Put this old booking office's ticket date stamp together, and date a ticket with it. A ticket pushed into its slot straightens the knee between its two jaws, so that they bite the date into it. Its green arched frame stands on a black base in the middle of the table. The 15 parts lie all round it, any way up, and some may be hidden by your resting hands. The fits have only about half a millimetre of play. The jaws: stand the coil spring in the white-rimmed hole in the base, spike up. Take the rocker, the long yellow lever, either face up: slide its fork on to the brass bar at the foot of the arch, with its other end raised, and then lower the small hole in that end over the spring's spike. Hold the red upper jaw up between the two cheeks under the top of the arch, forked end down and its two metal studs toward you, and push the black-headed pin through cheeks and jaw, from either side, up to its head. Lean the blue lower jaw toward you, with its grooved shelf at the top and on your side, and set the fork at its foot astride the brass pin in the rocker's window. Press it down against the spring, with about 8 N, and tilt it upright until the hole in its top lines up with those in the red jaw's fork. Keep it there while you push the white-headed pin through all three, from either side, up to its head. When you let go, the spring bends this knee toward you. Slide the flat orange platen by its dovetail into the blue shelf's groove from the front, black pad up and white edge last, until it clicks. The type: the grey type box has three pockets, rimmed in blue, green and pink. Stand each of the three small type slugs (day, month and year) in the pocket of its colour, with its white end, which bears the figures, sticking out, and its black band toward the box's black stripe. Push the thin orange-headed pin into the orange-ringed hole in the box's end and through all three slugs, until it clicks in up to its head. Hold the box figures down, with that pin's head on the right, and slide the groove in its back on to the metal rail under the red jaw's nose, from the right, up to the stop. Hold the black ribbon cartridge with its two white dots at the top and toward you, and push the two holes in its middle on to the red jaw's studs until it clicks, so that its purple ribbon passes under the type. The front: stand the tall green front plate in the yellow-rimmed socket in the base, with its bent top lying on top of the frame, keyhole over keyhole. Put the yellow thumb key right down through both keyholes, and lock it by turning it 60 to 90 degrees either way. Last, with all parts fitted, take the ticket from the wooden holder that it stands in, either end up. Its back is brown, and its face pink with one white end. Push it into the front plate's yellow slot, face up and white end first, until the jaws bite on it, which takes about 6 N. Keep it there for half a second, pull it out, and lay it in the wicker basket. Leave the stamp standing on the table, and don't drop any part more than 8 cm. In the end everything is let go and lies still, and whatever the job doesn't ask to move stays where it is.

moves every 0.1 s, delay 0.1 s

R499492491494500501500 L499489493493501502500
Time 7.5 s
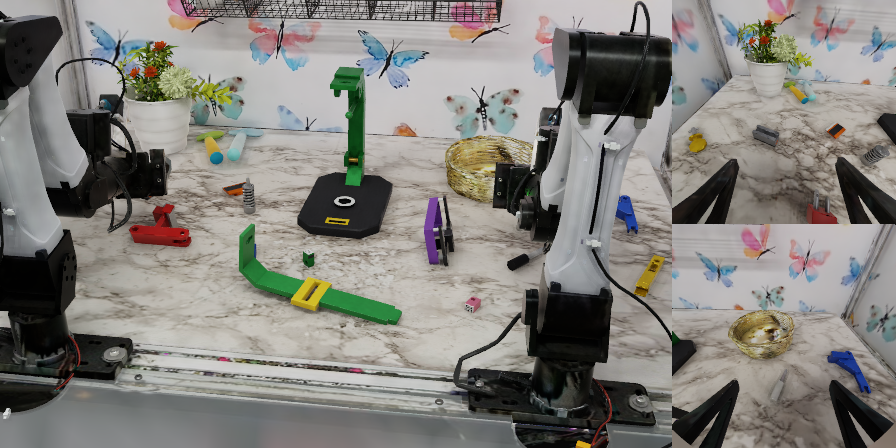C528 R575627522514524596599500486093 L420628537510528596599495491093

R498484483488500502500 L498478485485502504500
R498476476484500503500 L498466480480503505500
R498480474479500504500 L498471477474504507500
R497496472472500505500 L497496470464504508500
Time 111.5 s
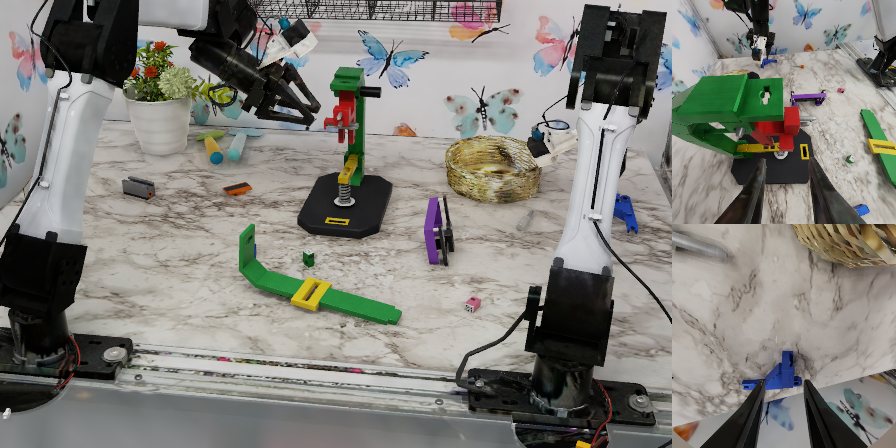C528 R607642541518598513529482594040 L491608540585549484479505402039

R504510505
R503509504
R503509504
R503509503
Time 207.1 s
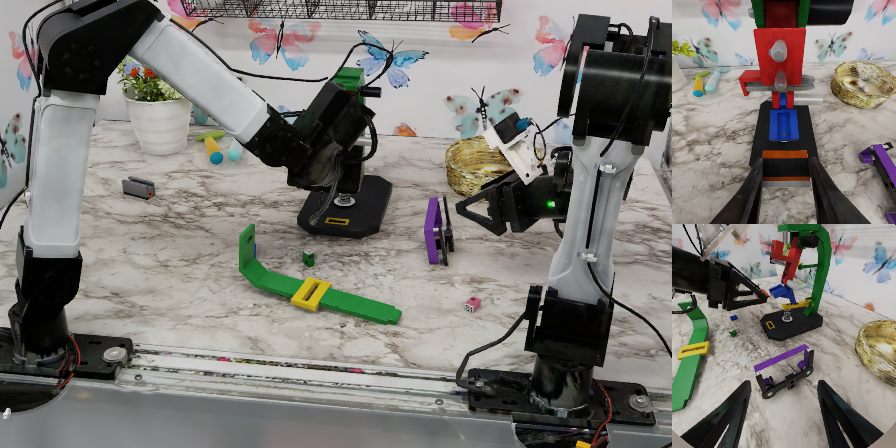C528 R546626503426533559563502578068 L499623524517544588598502480043

L501496507
L501496507
L501496507
L501496506
L501496506
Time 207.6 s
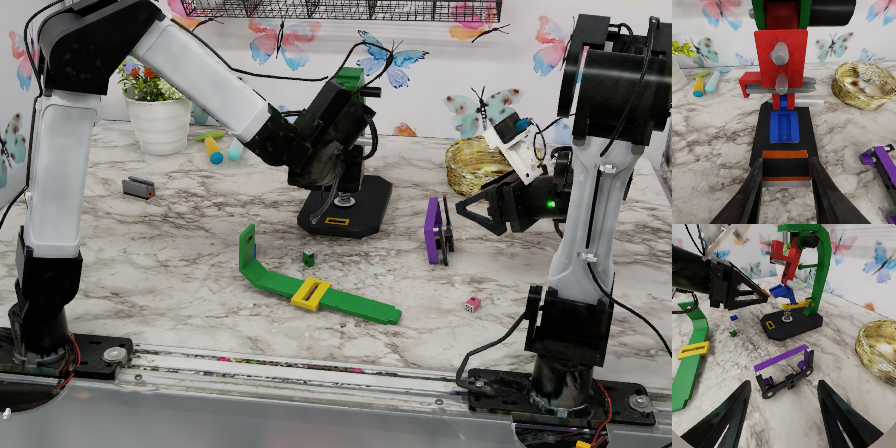C528 R546626503426533559563502578068 L499623524516544588598502481043

L501496505
L501498503
hold
hold
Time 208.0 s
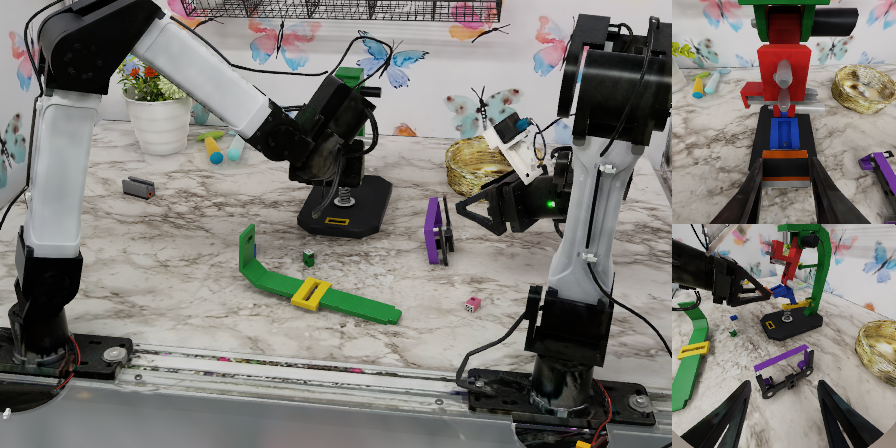C528 R546626503426533559563502578068 L499622526517544588598500481043

L500500501
hold
L500499502
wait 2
L500499501
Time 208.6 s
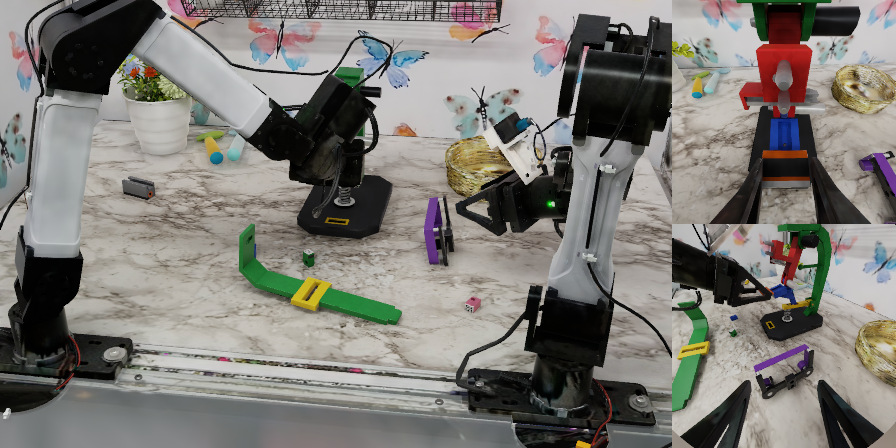C528 R546626503426533559563502578068 L499622526516544588598500481043

L501499501
L501499502
L501499502
L500500503
L500499503
L500499503
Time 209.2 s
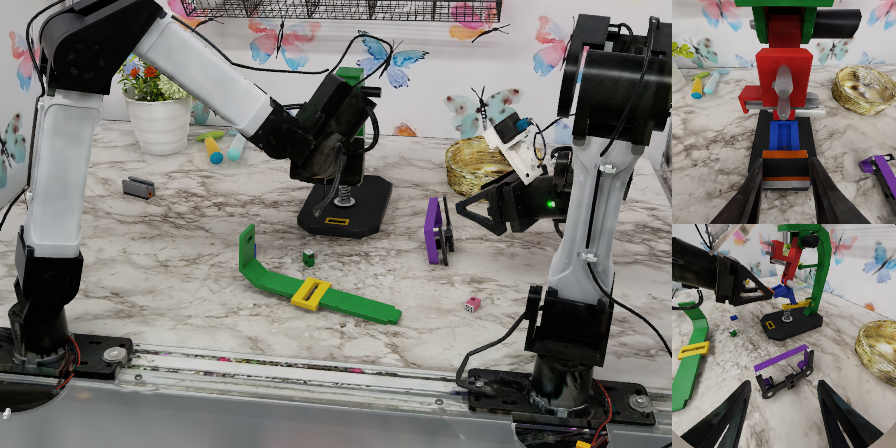C528 R546626503426533559563502578068 L499622527516544588598500482043

L501499503
L501499502
L501499502
hold
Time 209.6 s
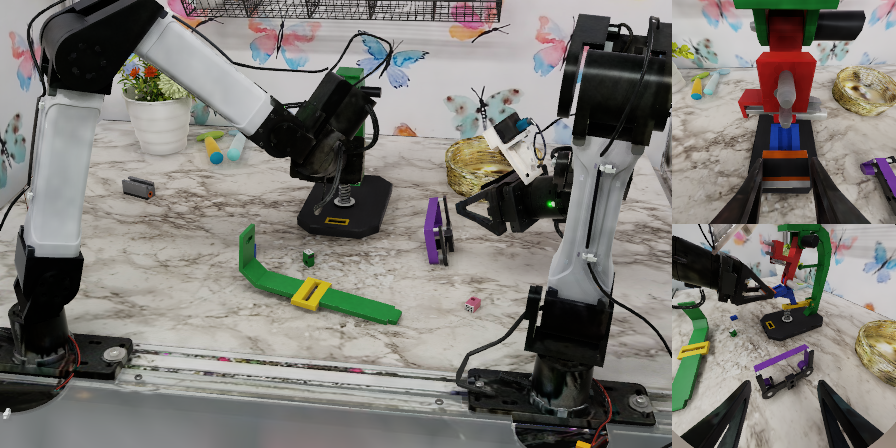C528 R546626503426533559563502578068 L499622528516544588598500482043

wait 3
L501499502
L501499503
L501499504
L500499504
